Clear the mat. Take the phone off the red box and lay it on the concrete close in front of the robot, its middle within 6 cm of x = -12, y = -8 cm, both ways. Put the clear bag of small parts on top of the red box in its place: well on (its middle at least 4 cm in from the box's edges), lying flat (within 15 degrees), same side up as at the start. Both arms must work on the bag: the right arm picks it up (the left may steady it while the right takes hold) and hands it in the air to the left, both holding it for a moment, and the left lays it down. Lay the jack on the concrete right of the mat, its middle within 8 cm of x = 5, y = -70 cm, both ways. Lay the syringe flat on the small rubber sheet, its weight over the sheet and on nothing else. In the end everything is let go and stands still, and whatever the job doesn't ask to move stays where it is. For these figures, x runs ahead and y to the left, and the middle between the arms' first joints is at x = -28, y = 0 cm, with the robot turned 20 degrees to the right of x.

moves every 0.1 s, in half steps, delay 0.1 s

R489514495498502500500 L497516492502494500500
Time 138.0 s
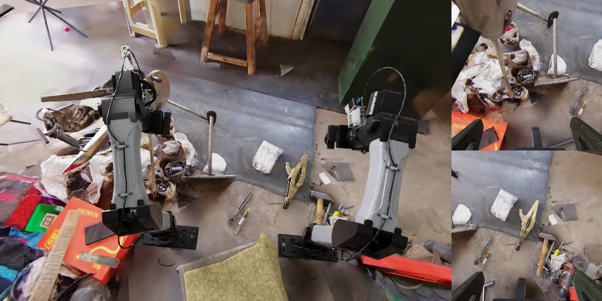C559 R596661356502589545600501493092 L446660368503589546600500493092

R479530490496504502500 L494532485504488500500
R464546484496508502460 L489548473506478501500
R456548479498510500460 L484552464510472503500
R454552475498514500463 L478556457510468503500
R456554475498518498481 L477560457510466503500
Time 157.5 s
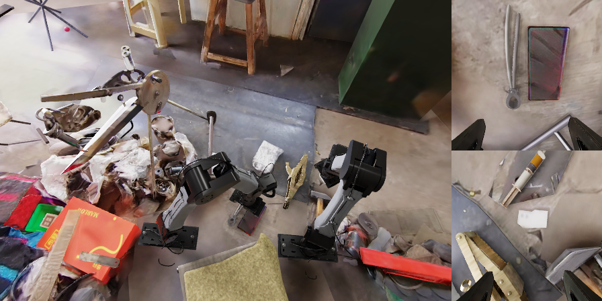C559 R623757369527591531547516413074 L528756332503600499584497446088

R418484475509446487506 L477502489497500506500
R418484477511446487508 L485500492
R418486475511446487505 L492500495
R420492477511448489507
R424498480509452489505
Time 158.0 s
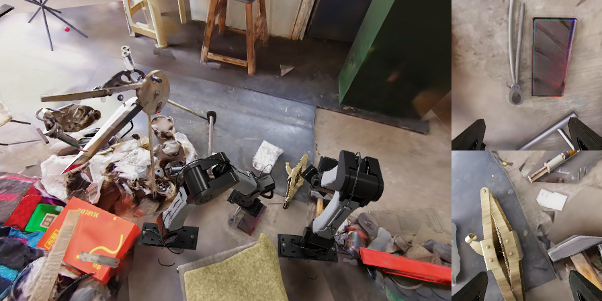C559 R609754363524586545570517431085 L525756330500600498584499446088

R439502487505462492500
R452512499505470494500
R463516510504478496500
R465528506500482498500
R468536495496486500500
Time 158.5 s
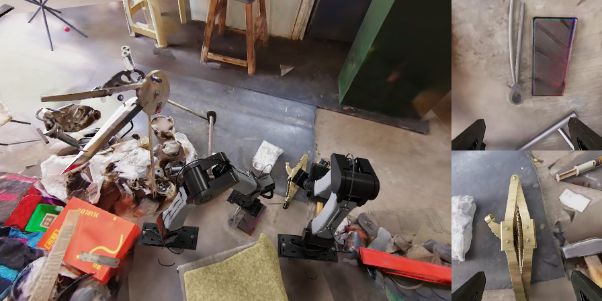C559 R598754362518581556585516450089 L525756330500600498584499446088

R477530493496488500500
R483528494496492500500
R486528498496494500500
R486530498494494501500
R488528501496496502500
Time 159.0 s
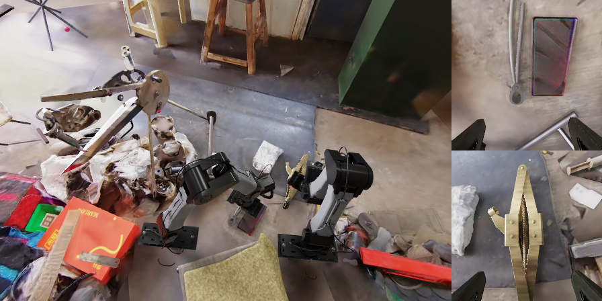C559 R595758362516581556587515453089 L525756330500600498584499446088

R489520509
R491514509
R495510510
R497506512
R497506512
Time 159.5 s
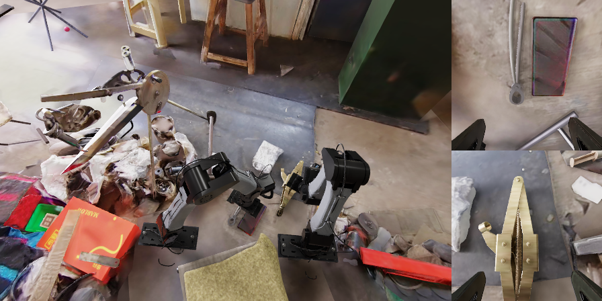C559 R594760361516582555588515454089 L525756330500600498584499446088

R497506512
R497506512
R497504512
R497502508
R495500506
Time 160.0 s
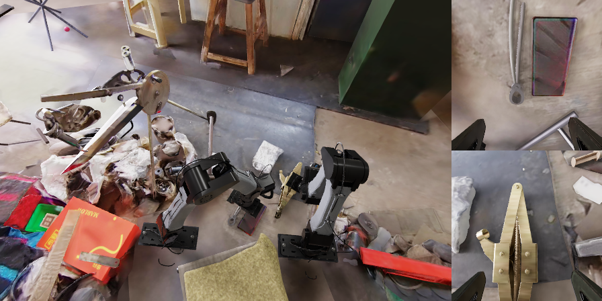C559 R594761362516582555588514454089 L525756330500600498584499446088

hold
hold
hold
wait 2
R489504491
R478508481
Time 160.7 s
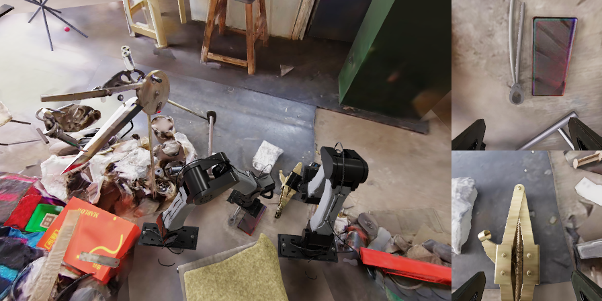C559 R593761363515581556588515455089 L525756330500600498584499446088

R466514464
R460522443494504499500
R464532440492506497500
R473538449492510497500
R491536475496510498500
